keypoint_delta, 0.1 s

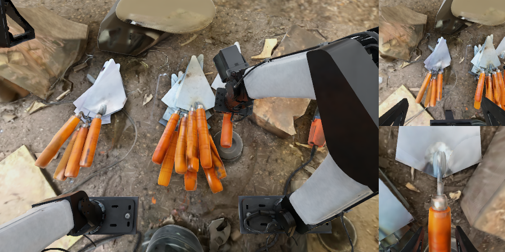R 123 606 242, 4 98 18, 99 -1 -15, 42. L -277 244 211, 2 90 44, 100 -2 1, 95. Camera 667, 0 96 29, 100 0 0

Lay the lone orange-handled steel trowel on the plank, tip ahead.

R502512500505501501496501503
